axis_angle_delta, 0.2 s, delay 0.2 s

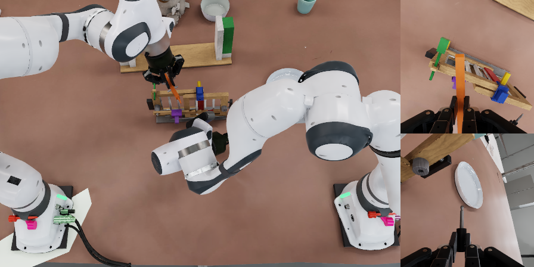R 220 -139 96, 49 -76 -43, -7 -52 85, 15. L 328 99 236, -9 -15 -98, 45 -89 10, 12. Camera -298 -1 1232, 41 1 -91, -1 -100 -1

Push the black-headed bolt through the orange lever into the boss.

right position: 0.2 6.1 -1.1; rotation: -0.78 0.30 0.55 8.8; gripper: 0.0
left position: -2.5 -5.5 -0.8; rotation: -0.13 0.16 0.98 12.3; gripper: 0.0
